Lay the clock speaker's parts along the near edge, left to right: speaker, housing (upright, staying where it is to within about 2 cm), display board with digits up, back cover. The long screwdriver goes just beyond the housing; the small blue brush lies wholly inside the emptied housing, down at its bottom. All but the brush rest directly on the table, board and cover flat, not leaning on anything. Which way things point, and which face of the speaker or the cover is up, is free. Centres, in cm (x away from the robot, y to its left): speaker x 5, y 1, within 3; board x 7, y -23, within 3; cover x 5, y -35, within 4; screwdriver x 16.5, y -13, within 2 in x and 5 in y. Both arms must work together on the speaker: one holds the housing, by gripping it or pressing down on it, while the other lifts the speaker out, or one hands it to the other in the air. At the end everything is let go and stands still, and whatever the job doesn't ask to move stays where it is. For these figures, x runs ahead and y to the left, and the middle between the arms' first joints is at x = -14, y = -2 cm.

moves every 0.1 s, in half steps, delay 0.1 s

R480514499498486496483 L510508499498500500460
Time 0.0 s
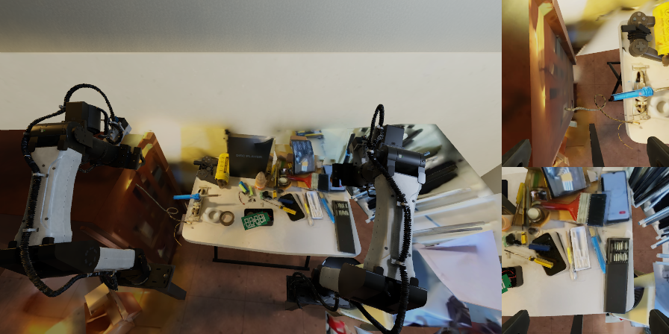C552 R579635339504589546600500491094 L404634355505588547599500490094

R460530496494470494483 L518514495494498500460
R440542493493456490491 L533526492490496499470
R434538490495450486500 L541532488488494501490
R434532490499446484500 L545540484486492501495
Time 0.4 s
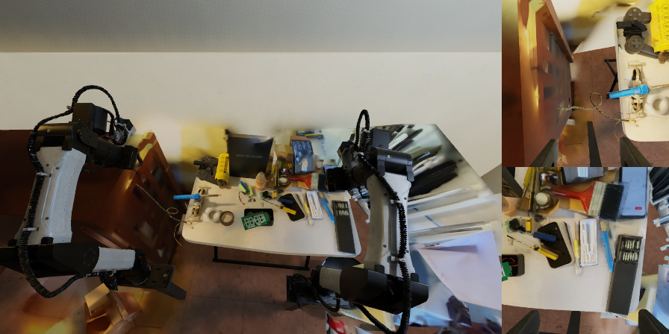C552 R571643338498592539600499509077 L410638354506590543599499488046

R438532493499446484500 L545542484486490503500
R442536493499446484500 L545542484486488503500
R442538493499446484500 L545540486488486503500
R442538493499446484500 L545540486488484503500
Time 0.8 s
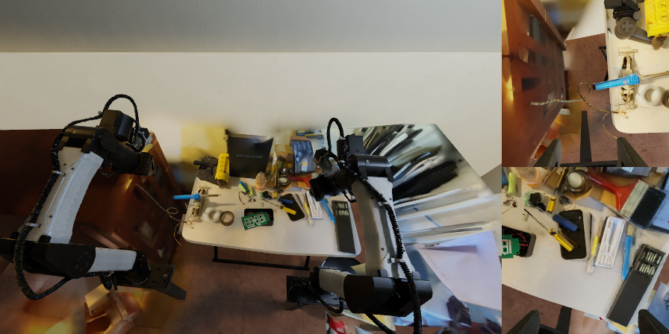C552 R560650337492594534593495537077 L419644351506594535599499488045

R442536493499446484500 L545542488486484503500
R442536493499448484500 L546544493486484503500
R442540493499448484500 L546548493486484503500
R442544493497448484500 L547550491486486503500
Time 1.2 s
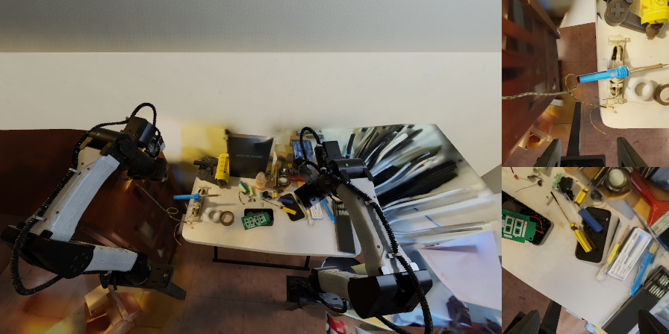C552 R549657335488595529579491561077 L428651348504596527600498491045

R444548495495446484500 L547548491486486503500
R444550497495446484500 L548546493486486503500
R444552497493446484500 L548546493486486505500
R442552495493446484500 L549548491484486505500
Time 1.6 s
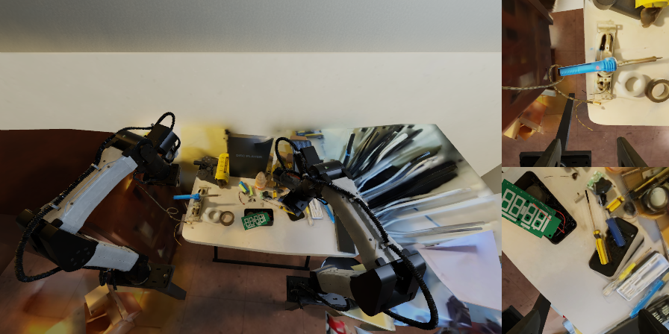C552 R538664334487597522558490581077 L437658346503598519600498494045

R442550495493446484500 L549548489484488505500
R442552495493446484500 L549550487484488505500
R444552493493446484500 L551550485484488503500
R444554493493446484500 L553550483484488503500
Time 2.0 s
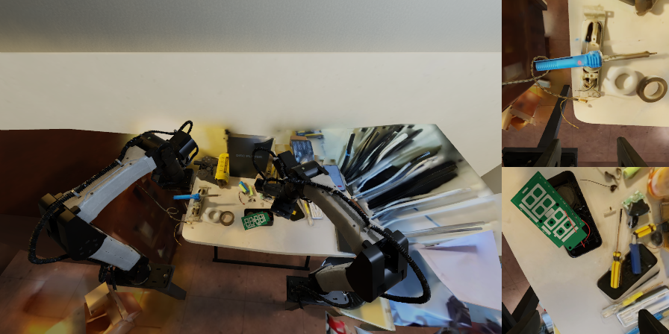C552 R527672333488598514533491594077 L446664345501599512600500497045

R444554491493446484500 L555550481482488501500
R444554491493446484500 L555550479480490501500
R446550491493446486500 L555550479480490501500
R464534494495460488500 L541534482484492499500
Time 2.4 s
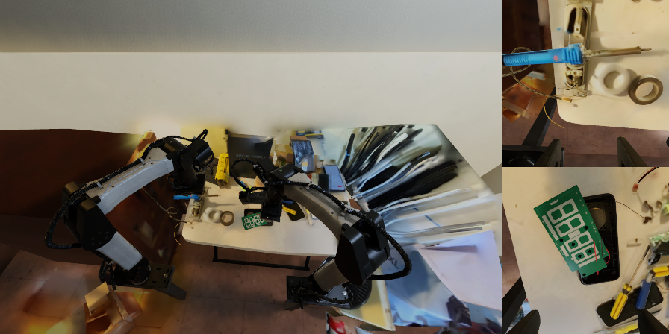C552 R519680332491599507510494599077 L453671343498600505600502499045

R468526498497462490500 L525518487490492497500
R470520500498464492500 L511504491494494498500
R468520500496462492500 L505500490494496500500
R480514499498472492500 L505500490494498500500
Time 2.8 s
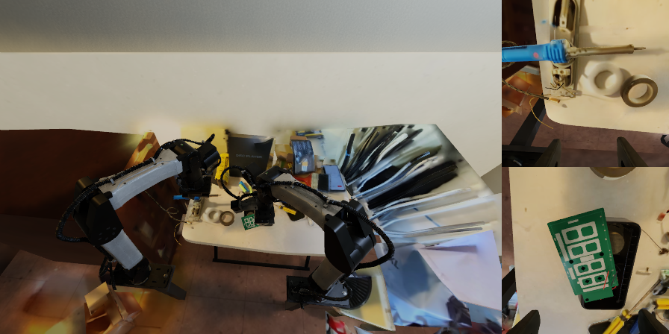C552 R512686331494600503489497599077 L457674343499600502600501502045

R488512499498476492500 L505500490
R494512500498480494500 L505500490
R494516500498480494500 L505500490
R494516500496480492500 L505500490
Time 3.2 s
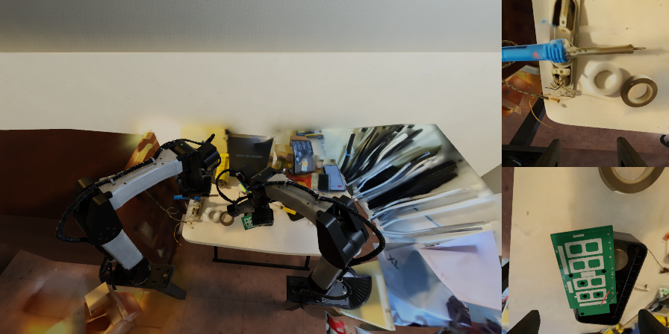C552 R510688331495600502481497598077 L457674343499600502600501502045

R494516498496480492500 L502500492
R494516496496480492500 L502498492
R494514498498482494500 L498496494
R496510498498486494500 L498496496
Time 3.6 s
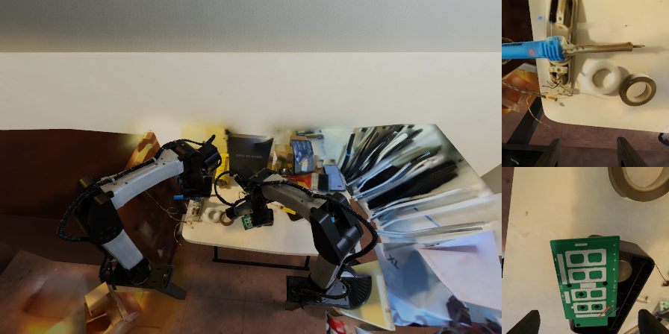C552 R509691331497600500473499596077 L458675342500600501600500503045

R500506496498490494500 L498496496
R502504496498492494500 L498496496
R502502494498492494500 L498496496
R502502494498494494500 L498496496
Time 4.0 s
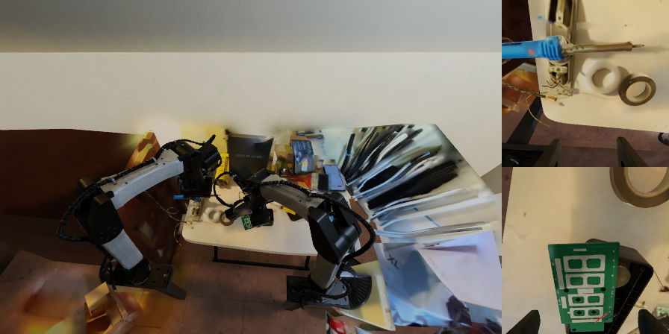C552 R508692332497600501471499596077 L458675342500600501600500503045

R504502494496494494500 L498496496
R504502494496494494500 L496496496
R504502494496494494500 L496498496
R504500494496496494500 L494498496
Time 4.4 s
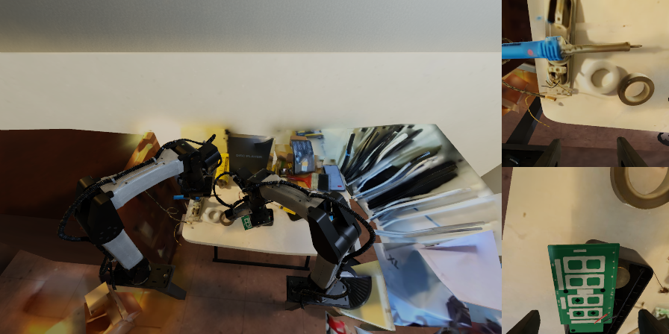C552 R508692332497600500471499596077 L458674342500600501600500503045

R504500494498496494500 L496498496
R504500494498496494500 L496498496
R504500494498496494500 L496500496
R504500494496496494500 L496500496
R504500492496496494500 L496500496
R504500494496496496500 L496500496
R504498492496496496500 L496500496
R504498492496496496500 L496500496
R504498492496496496500 L496500496
R504498494496498496500
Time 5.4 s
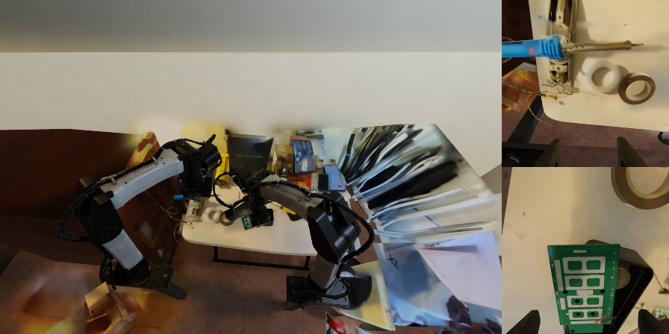C552 R508692332497600501470499595077 L458674342499600500600501503045

R504498494496498496500
R504498494496498496500
R504508494496498496500
R504518494496498496500
R504522494
R504520494
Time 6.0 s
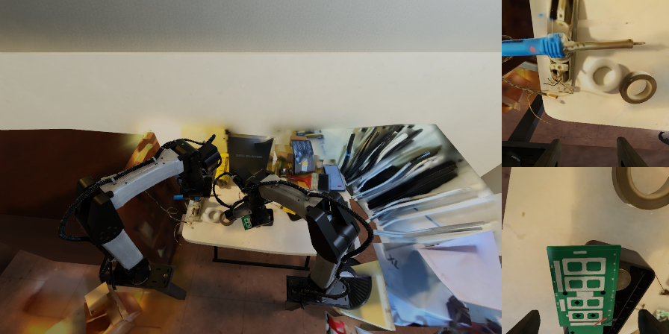C552 R508693332497600500470499595077 L457674342499600500600501503045

R506522494
R509526490
R509532490496498496500
R509534488496498494500
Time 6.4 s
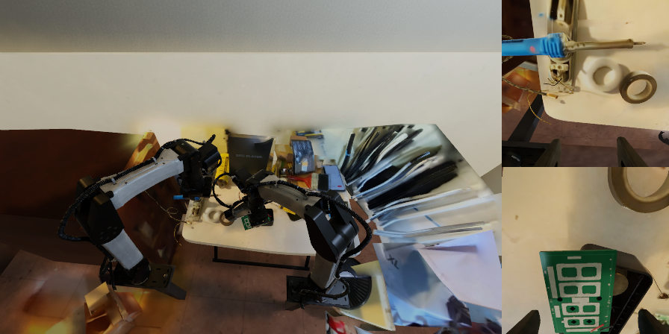C552 R508695332497600501470498595077 L457674342499600500600501503045

R509530490496498496500
R509522490
R509516490
R509514490
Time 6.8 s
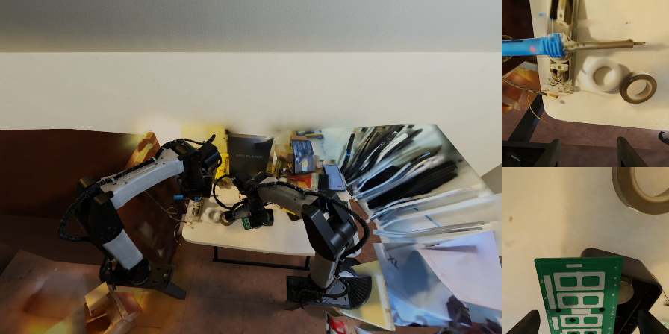C552 R508697332497600501470498595077 L457674342499600500600501503045

R509512488496498496500
R511512489496498496500
R509510490496498496500
R506510492
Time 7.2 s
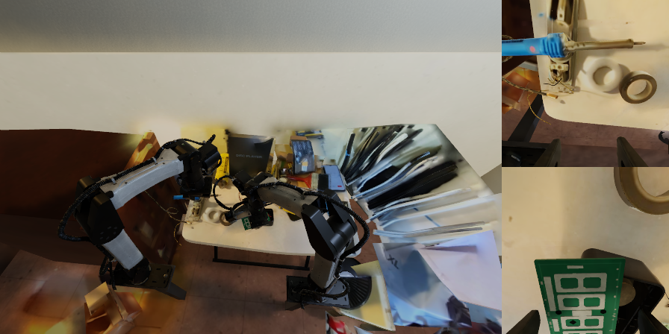C552 R508698332497600500470499595077 L457674342499600500600501503045

R506508492
R506508492498498496495
R506508492498498496495
R506508492498498496490
R506508492498498496490
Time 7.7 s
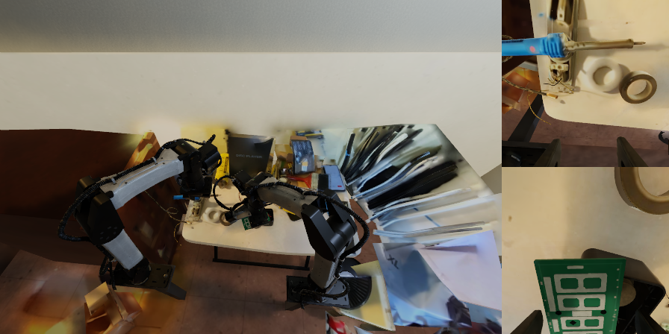C552 R508698332497600501470499595069 L457674342499600500600501503045

R507508490496498496490
R506506492498498496490
R506504494498500498490
R504504496498500498490
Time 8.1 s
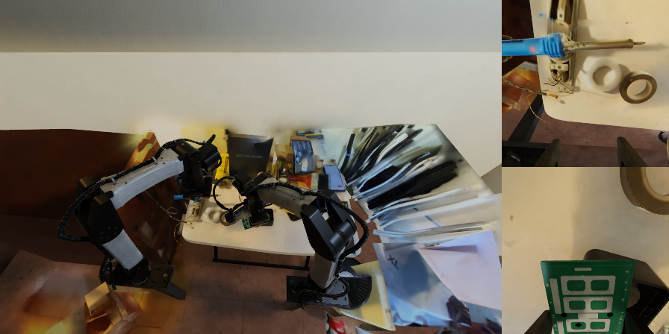C552 R508698332498600500469499595056 L457674342499600500600501503045

R504504496498500498490
R504504496498500498495
R504504496498500498495
R504502496498500498495
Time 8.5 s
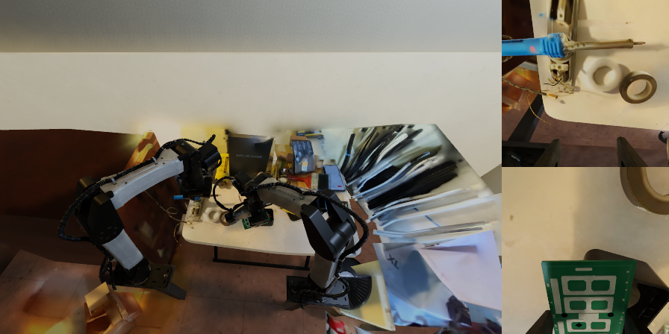C552 R508698332498600500469499595056 L457674342499600500600501503045

R504502496498500498505
R504502496
R504502496
R504502496
R504502496
R504502496
R504502496
R504476496
R504450496
R510438495498514498500
R510430499500528502500
R518440497504542504500
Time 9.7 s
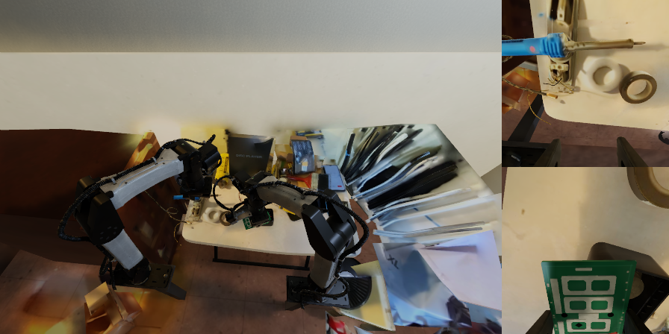C552 R510695330501600497471503596055 L457674342499600500600501503045

R526448497506554504500
R534454498508560506500
R544464494506564504500
R553474491504566504500
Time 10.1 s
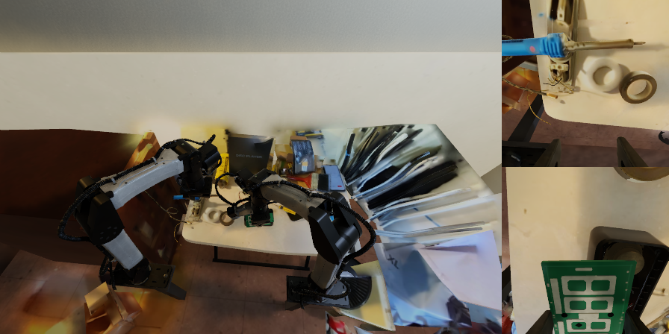C552 R514692329501600497494503600055 L457674342499600500600501503045

R551476491506566504500
R551476491508566504500
R546474495510566507500
R546476497510566507500
